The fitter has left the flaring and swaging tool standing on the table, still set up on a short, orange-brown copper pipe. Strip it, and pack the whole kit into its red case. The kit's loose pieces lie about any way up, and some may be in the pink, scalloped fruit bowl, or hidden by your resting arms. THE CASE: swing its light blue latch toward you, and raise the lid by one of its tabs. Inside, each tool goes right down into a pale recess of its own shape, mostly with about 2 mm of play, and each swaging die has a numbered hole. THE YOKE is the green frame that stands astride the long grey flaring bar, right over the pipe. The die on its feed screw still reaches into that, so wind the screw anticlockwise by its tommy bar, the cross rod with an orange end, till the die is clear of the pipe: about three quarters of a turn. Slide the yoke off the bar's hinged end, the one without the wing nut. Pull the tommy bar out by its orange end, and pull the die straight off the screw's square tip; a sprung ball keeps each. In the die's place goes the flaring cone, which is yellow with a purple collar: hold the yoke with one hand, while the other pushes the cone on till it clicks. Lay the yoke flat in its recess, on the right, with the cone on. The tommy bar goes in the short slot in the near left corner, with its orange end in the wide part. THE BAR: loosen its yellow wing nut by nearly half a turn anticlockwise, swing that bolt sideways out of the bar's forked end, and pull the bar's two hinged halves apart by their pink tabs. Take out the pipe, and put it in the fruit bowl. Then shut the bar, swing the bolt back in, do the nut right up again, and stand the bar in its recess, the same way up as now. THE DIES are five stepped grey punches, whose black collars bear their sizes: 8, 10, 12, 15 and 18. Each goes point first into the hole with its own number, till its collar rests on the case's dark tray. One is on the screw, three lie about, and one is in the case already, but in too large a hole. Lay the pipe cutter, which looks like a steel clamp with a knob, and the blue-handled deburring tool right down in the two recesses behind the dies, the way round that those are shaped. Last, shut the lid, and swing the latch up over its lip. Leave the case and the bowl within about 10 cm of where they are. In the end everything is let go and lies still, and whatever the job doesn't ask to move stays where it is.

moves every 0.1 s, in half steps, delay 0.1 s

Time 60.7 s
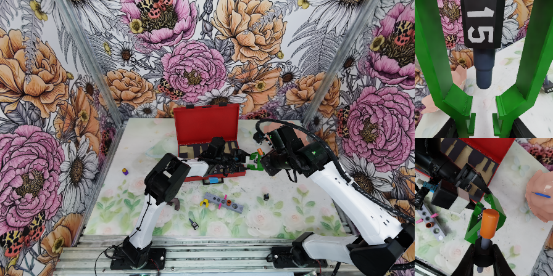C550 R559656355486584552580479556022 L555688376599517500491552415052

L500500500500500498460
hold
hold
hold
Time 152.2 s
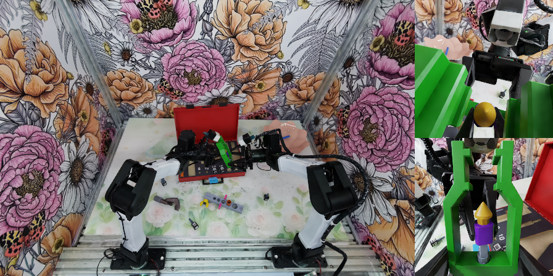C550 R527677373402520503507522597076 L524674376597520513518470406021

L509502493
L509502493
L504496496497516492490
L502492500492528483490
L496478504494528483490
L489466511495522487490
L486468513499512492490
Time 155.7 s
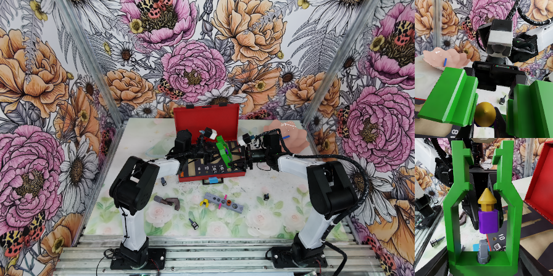C550 R527677373402520503507522597076 L523671378599509510512473404021

L496520485494502503490
L488522483496504504490
R498496500 L471530475494506503490
R498494502 L453538469491508505490
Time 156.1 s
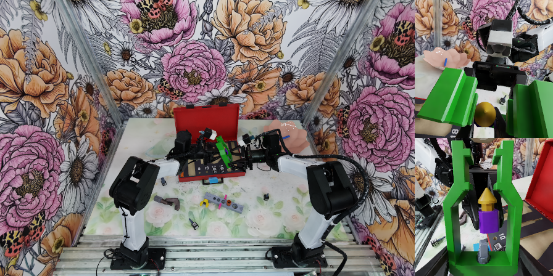C550 R527678373402520503507523597076 L523671377599508510512474404021

R500490504 L425538473485504506490
R504486502506498505490 L399532483479496506490
R502480500501496508490 L380530492457480507490
R504474500499496510490 L367534497434464511490
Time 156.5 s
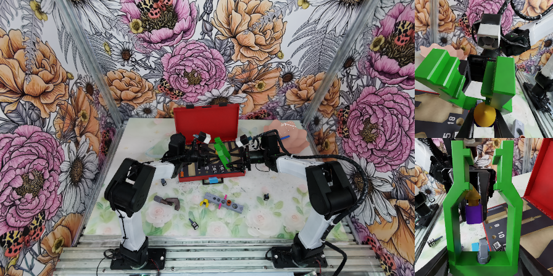C550 R526680374403523505510523597076 L515672374599508508510472404021

R506470503484498514490 L380546490406452511490
R508468503468502518490 L391560486386446511490
R516472504441508523490 L397568484374438512490
R522474502420512527490 L395574486368434513490
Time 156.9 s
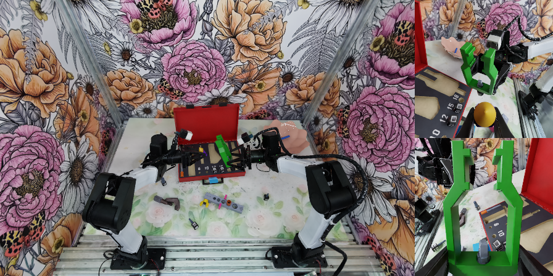C550 R527680375403522508515536592076 L499668372596513524527449418021

R524474501406514530490 L391578484366430513490
R522470500402514531490 L390580479366430511490
R522468500400514533490 L388578479368428511490
R520470500398514533490 L388572477372426510490
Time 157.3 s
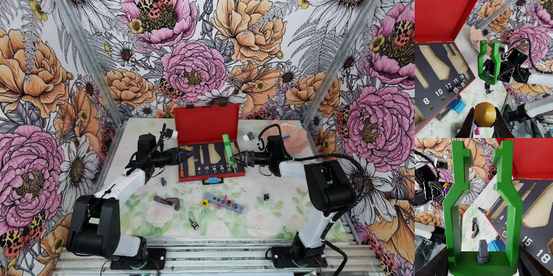C550 R532682377402517514522578559076 L486667372586529541546420461021

R522472500398516533490 L386578475376424508490
R522474500398516531490 L387586469379424506490
R524472501408516528490 L385604465379420506490
R524472503417516525490 L384614461383418505490
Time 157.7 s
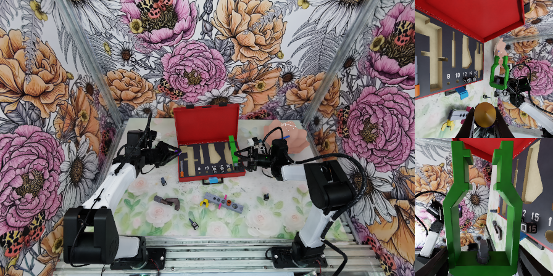C550 R536683378403514519515599503076 L472667373571549550550414513021

R516468502450510518490 L385636453383416505490
R508464501478502514490 L383652446381414503490
R500458498501498510490 L384656441381414503490
R498456498511496507490 L386650437383412503490
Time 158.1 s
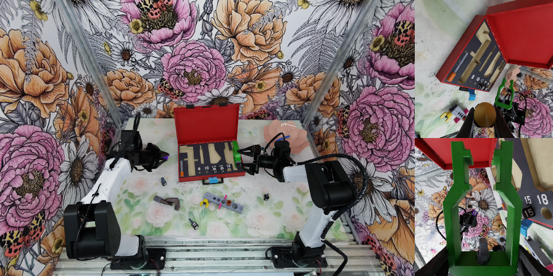C550 R538685379404515523507594467076 L458678373553569549534430562021

R498458496517494506490 L389642435387414503490
R498458496520494504490 L391638429389414503490
R498462496520494504490 L392636437397418502490
R499464494518494504490 L396634442405424501490
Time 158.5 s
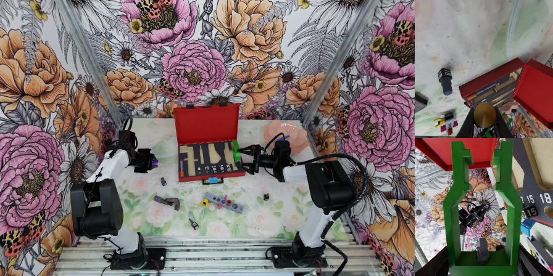C550 R538684379404513523505594467076 L443694374537586535503461592021

R499472494514494504490 L425634431419444501490
R500482496508496501490 L453632418432460500490
R500494498 L478608409444476498490
L486588410450484496490
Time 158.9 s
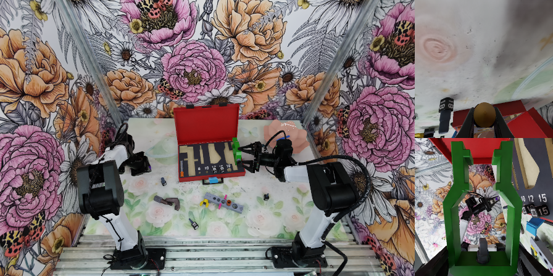C550 R538679378403510521504596474076 L433709376530592524479481596021

R500504502 L490566412456490497490
R500504502 L489552416458492497490
R500504502 L492548415458492497490
L492548413458492497490
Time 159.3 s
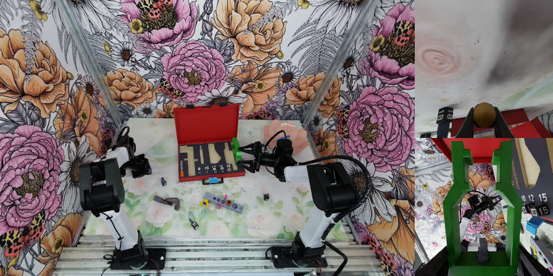C550 R538679378403510521504596474076 L433712376530593523477483596021

L492548413458492497490
L492548411456492497490
R500498504 L495542417458494495490
R500498504 L500528430466496496490
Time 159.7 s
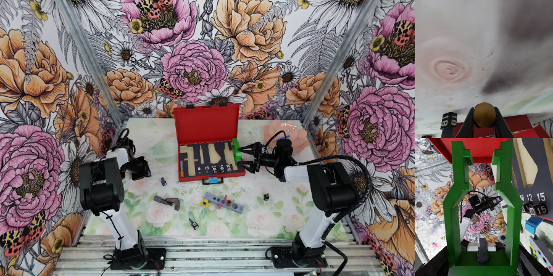C550 R538680378403511521505596473076 L432716373529594519475489596021

R500498504 L506512444474498495490
L509502459482500496490
L508500465484500496490
L508500467486500496490
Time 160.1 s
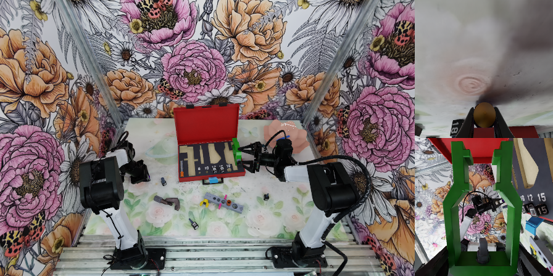C550 R538680378403511521505596473076 L431718369529595513473495596021

L507500471486500498490
L504500478490500499490
L504500486
L501500494
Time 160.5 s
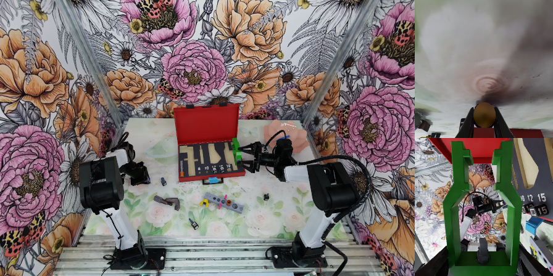C550 R538680378403511521505596473076 L432718366531595508473501596021

hold
hold
L500500498500500500521
L500500500500500500521
L500498500500500500517
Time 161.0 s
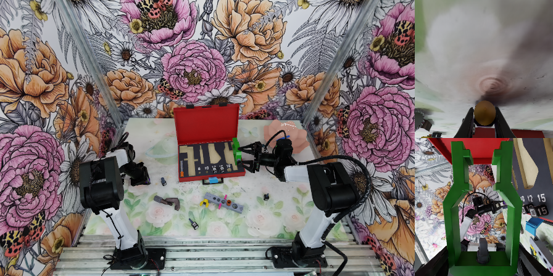C550 R538680378403511521505596473076 L432718364531595506473503596031

L498494514
L500492518508500501500
L500492518508500499500
L490496513505498507500
L481500506501496512500
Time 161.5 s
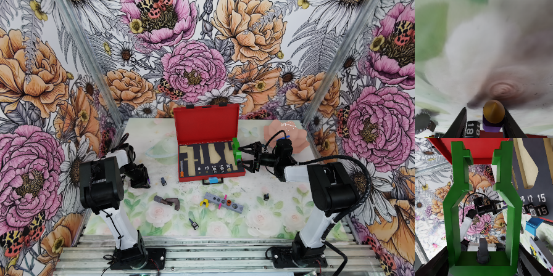C550 R538680378403511521505596473076 L432719363530595504473505596040

L479492508497498530500
L479482510495500544500
L492480517494502550500
L500482518497504548500
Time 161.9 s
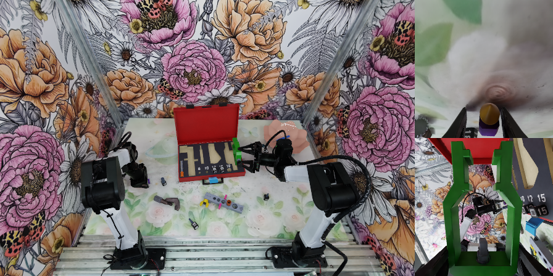C550 R538680378403511521505596473076 L430719364518598501472504596040

L495496507496500534500
L488506497496496522500
L486506496496496514500
L488506497497496508500
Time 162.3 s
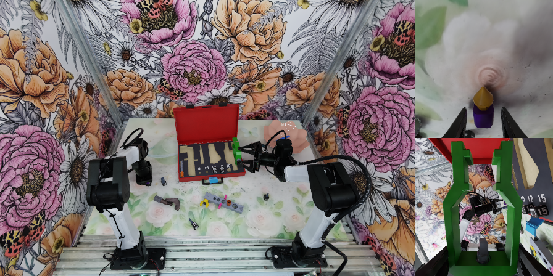C550 R538679378403511521505596474076 L432718365503600500474501597040

L492506497
L494506497
L496506498
L496506498
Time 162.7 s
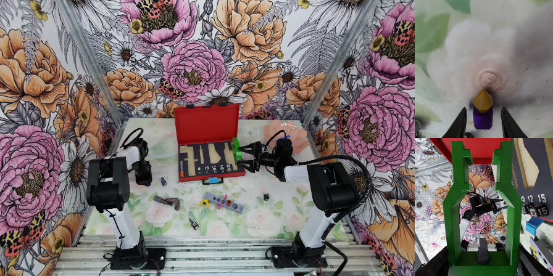C550 R538679378403511521505596474076 L431718365501600500473501596040

L496506498
L498506498
L498504498
L500504498
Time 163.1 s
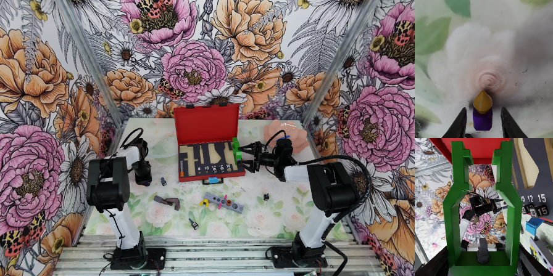C550 R538679378403511521505596474076 L431718365500600500473501596040

L500504498
hold
hold
hold
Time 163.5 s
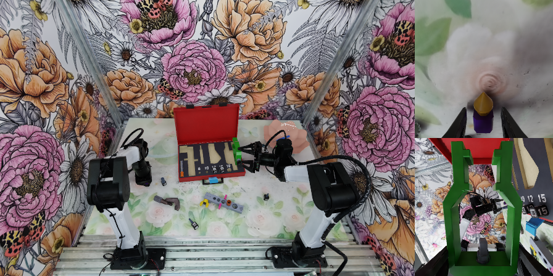C550 R538679378403511521505596474076 L431719365500600499473501596040

hold
L500500500500500500461
L500500500500500500461
L500500500500500500482
L500500500500500500481
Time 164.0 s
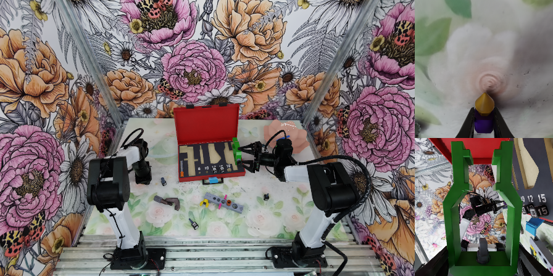C550 R538679378403511521505596474076 L431719365500600499473501596020

L500500500500500500481
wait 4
L502480484494500499490
L504462468486500498490
L513416491499504494490
L519372526515506490490
L560360553537524476490
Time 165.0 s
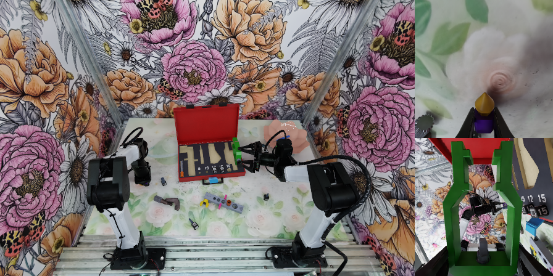C550 R538679378403511521505596474076 L431714363501600494473506596020

L600370558551540461490
L642406544554556452490
L662430543556564446490
L668440547561568442490
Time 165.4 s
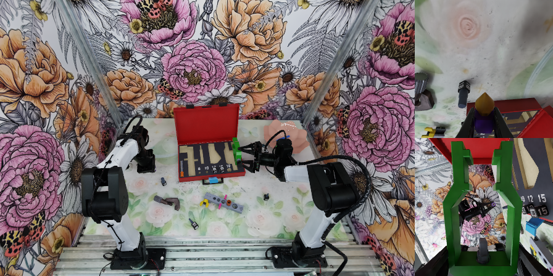C550 R538679378403511521505596474076 L444698371516598515489487599020

L667438553567570441490
L667428557573570440490
L669418557577570440490
L669410557579572439490
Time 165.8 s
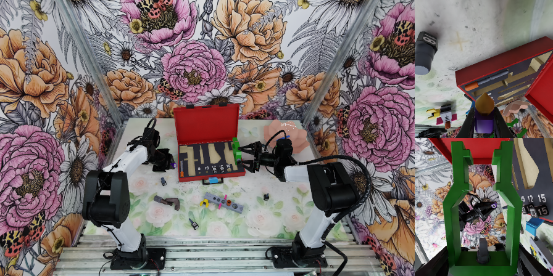C550 R538679378403511521505596474076 L467696375547585525513465593020

L669408555580572437490
L666416549578572436490
L664428541573574438490
L659430534571572438490
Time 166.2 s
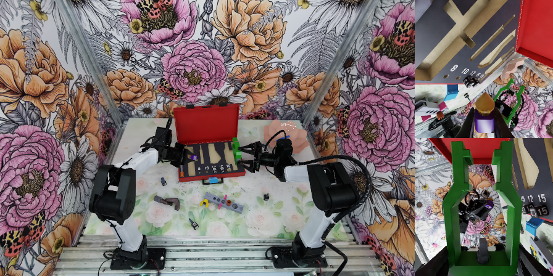C550 R538679378403511521505596473076 L491689382576560527526435571020

L655422534573572438490
L647418539571562444490
L639420538566554449490
L617432519551540461490
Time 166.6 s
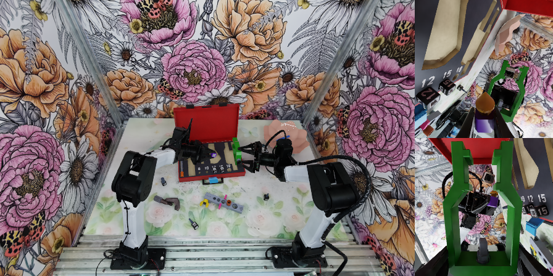C550 R538679378403511521505596473076 L514689388593535512525416547020

L596444503536530470490
L559450495525520479490
L532450498522514484490
L514454500520510486490
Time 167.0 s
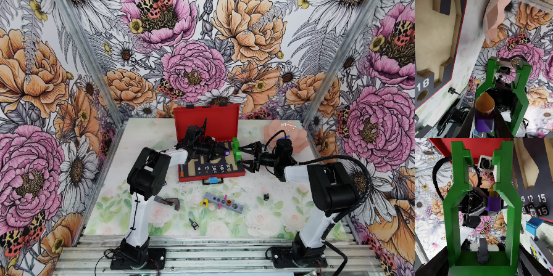C550 R538679378403511521505596473076 L528688389597524504522409535020

L508458503517508488490
L506460501517508488490
L506462501517508490490
L506466501515508492490
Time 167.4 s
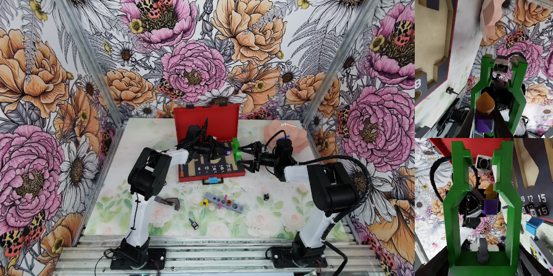C550 R538679378403511521505596473076 L529686389597522503520408533020

L504474500511506493490
L502486500509504495490
hold
hold
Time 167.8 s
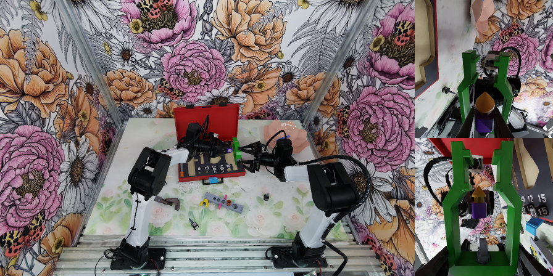C550 R538679378403511521505596473076 L530682389598518501517405527020

L498504500
L498506500
L498506500
L498506500
L498506500
L498506500
L498506500
L498506500
L498506500
L498506500
L498504502
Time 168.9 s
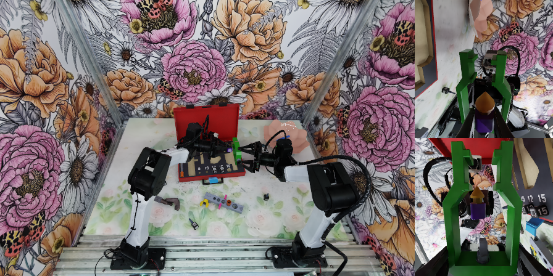C550 R538679378403511521505596473076 L530682389598518501517405526020

hold
hold
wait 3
L508502499
L514502498500498502490
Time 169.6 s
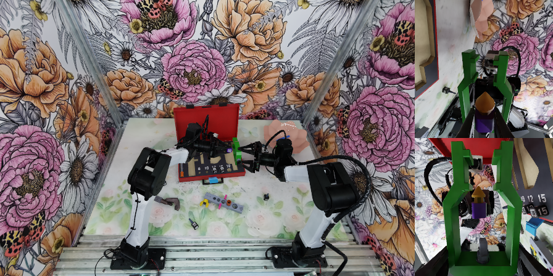C550 R538679378403511521505596473076 L530682389598518501517405527021

L529502495
L537502494502498502490
L535502494
L535498494502498502490
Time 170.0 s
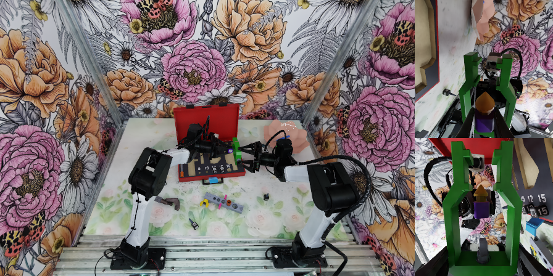C550 R538679378403511521505596473076 L532683389598520502518405527021

L530492499
L528488501
L530486501
L524486501
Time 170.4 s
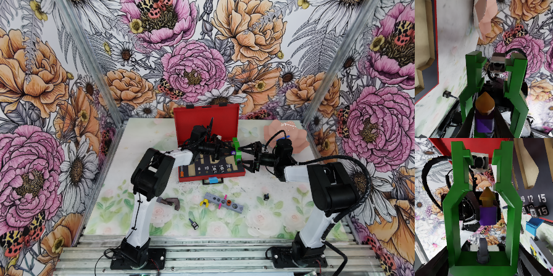C550 R538679378403511521505596473076 L535685388598521503520406527021

L519484496
L513482491
L512482487
L512482487
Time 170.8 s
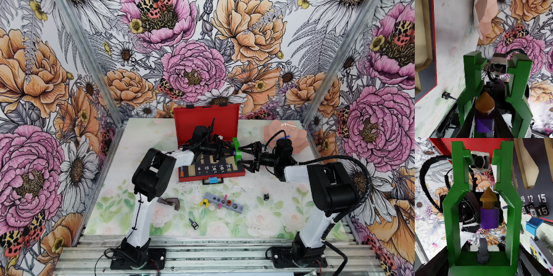C550 R538679378403511521505596473076 L536685388598522503520406527021

L509480489
L509476493
L509476493
L509476493
